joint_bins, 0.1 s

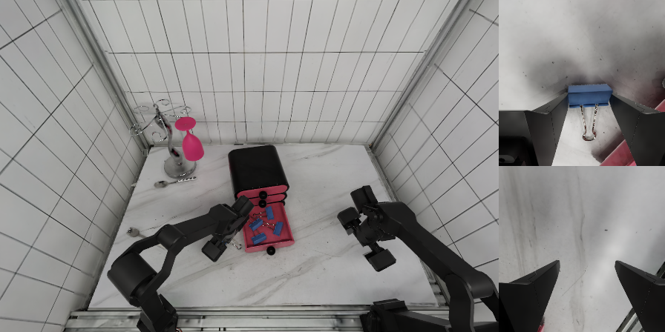R joints 7 76 50 -61 7 74, 219 -295 86, 8 -11 -99, -92 -39 -3, 69. L joints -37 101 56 -40 -12 -90, 269 142 18, 21 10 -97, 79 -60 10, 47. Camera -41 58 802, 64 0 -77, 0 -100 0

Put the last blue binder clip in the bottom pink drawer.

128 128 128 128 128 128 202 128 126 130 124 128 128 106
